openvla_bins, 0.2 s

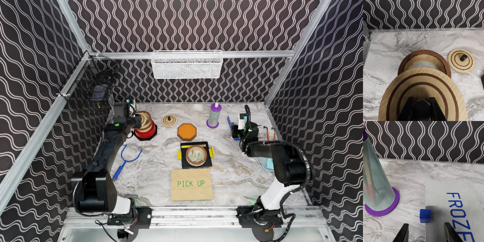R 328 23 976, -9 -48 87, 99 -8 6, 39. L -246 -14 866, 2 -21 98, 100 0 -2, 19. Camera 879, -1 -62 -78

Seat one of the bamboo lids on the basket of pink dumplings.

128 128 128 128 128 128 110 129 128 133 128 128 128 13
